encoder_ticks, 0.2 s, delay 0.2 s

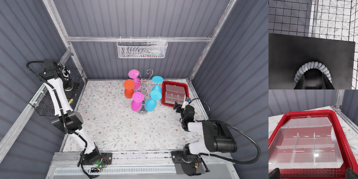R joints -3 83 17 48 8 6, 368 -350 92, 92 -20 -33, -23 -97 -6, 92. L joints 28 112 138 -86 3 25, 389 505 304, 46 20 -87, 9 -98 -18, 22. Camera -126 54 878, 64 -1 -77, -2 -100 0
2012,2997,2236,2591,2141,2116,92,2370,3326,3618,1071,2079,2331,22

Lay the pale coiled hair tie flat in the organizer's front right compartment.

2012,2997,2236,2591,2141,2116,92,2393,3317,3698,1049,2134,2373,27
